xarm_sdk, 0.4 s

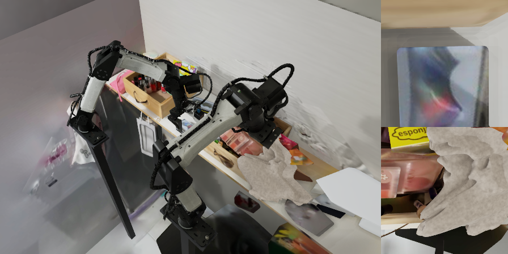R 269 -358 306, 47 -1 -88, -3 -100 0, 94. L 299 -27 60, -3 -36 -93, -100 1 3, 88. Camera -293 -592 1014, 47 44 -77, 68 -73 0
right.set_servo_cartesian([269.2, -358.1, 306.4, -179.9, -27.8, -1.9])
right.set_gripper_position(850)
left.set_servo_cartesian([298.6, -26.5, 59.8, 178.4, -21.1, -90.2])
left.set_gripper_position(798)

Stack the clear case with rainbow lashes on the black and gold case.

right.set_servo_cartesian([269.2, -358.0, 306.4, -179.9, -27.8, -1.8])
left.set_servo_cartesian([299.9, -27.0, 34.3, 179.0, -20.3, -89.6])
left.set_gripper_position(799)
